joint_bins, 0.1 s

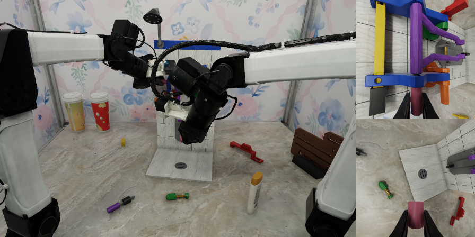R joints 59 83 73 -51 18 -12, 223 -25 192, 50 24 -84, 82 -43 37, 20. L joints -26 93 89 -27 15 81, 420 59 303, 63 -59 -50, -56 10 -82, 14. Camera -317 18 484, 92 -2 -40, -2 -100 1

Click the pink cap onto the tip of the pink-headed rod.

119 124 133 117 119 113 25 128 128 128 128 128 128 0
